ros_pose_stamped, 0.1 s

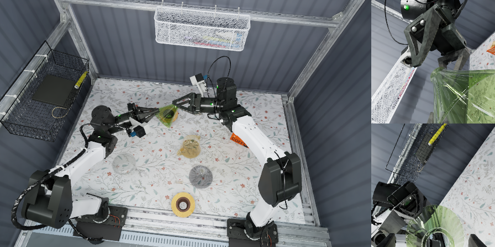R 363 33 322, 6 99 -15, 49 -16 -86, 69. L 327 114 312, 44 -89 7, -37 -26 -89, 5. Camera -124 -23 956, 54 3 -84, 10 -100 3
right_pose: {position: {x: 0.3626, y: 0.0328, z: 0.3225}, orientation: {x: -0.740, y: -0.172, z: -0.185, w: 0.623}}
right_gripper: {position: 0.0691}
left_pose: {position: {x: 0.3267, y: 0.1142, z: 0.3123}, orientation: {x: 0.303, y: -0.609, z: 0.733, w: 0.002}}
left_gripper: {position: 0.0052}

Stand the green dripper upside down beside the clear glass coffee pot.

right_pose: {position: {x: 0.3644, y: 0.0321, z: 0.3184}, orientation: {x: -0.742, y: -0.168, z: -0.186, w: 0.621}}
right_gripper: {position: 0.0698}
left_pose: {position: {x: 0.3266, y: 0.1141, z: 0.3123}, orientation: {x: 0.303, y: -0.609, z: 0.733, w: 0.002}}
left_gripper: {position: 0.0000}
